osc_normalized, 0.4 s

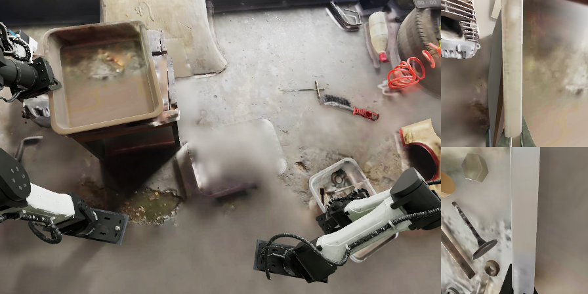R 151 -495 47, -3 -36 -93, -59 76 -27, 6. L 319 424 386, 37 -17 -91, 42 -85 32, 6. Camera 21 0 1057, 31 -4 -95, 18 -98 10

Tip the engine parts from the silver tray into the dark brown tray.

[0.045, -0.066, 0.380, -0.077, -0.060, -0.022, 1.00, 0.001, -0.001, 0.283, -0.003, -0.008, -0.009, 1.00]
